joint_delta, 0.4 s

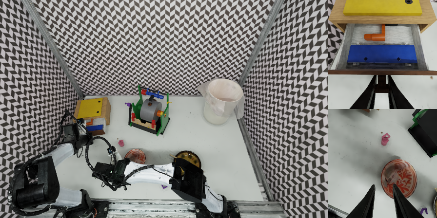R joints 79 121 98 -48 33 40, 181 141 99, 58 15 -80, 48 -85 19, 37. L joints 15 84 38 -3 3 4, 355 390 64, 64 11 -76, 17 -99 0, 24. Camera -103 -68 887, 63 2 -78, 1 -100 -1

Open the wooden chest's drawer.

R500500500500500500501 L511427446475507509476
